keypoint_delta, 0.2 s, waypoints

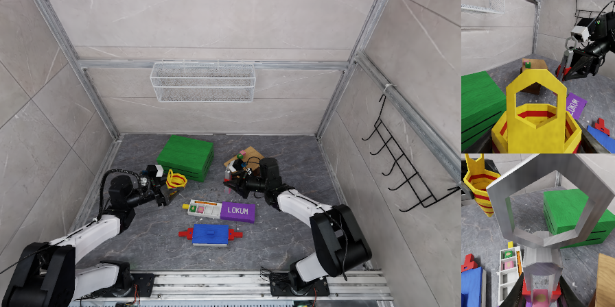R 1 709 465, -87 34 35, 38 3 93, 26. L -193 678 434, 85 12 51, 52 -11 -84, 67. Camera 877, 1 76 65, 100 -1 0

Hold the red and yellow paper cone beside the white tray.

R493525493498497483485495474 L500500500496501506504500494
